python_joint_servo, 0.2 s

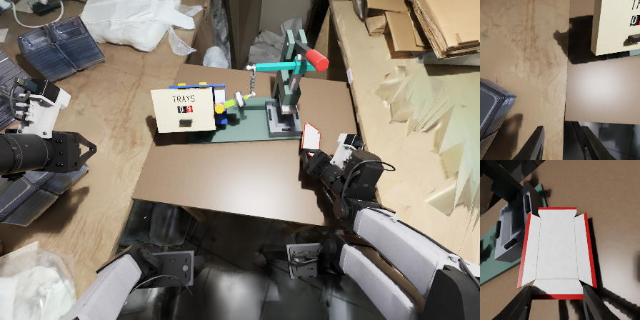R joints -12 63 7 21 -18 28, 283 -232 43, 82 15 -55, -22 -81 -55, 52. L joints 32 65 71 -70 20 36, 241 317 226, 52 -7 -85, -14 -99 0, 38. Camera 32 10 599, 41 -4 -91, -6 -100 1
right.servo_j([-0.214, 1.105, 0.125, 0.371, -0.318, 0.480])
right.gripper.move(0.052)
left.servo_j([0.556, 1.142, 1.247, -1.223, 0.356, 0.621])
left.gripper.move(0.038)

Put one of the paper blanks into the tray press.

right.servo_j([-0.178, 1.081, 0.162, 0.266, -0.230, 0.361])
right.gripper.move(0.048)
